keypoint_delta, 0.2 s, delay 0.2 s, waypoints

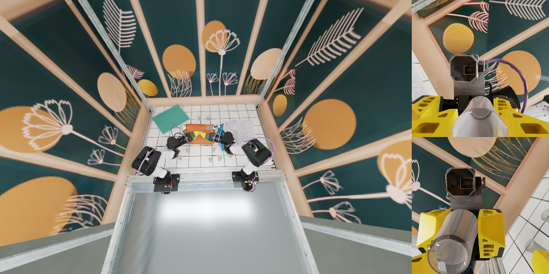R -33 728 431, -96 -12 24, 2 85 53, 65. L -74 704 432, 89 -22 40, 1 -87 -50, 31. Camera 946, -2 87 49, 100 2 0

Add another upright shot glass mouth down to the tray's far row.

R497486498508481498501483512 L500500501499512504500488491
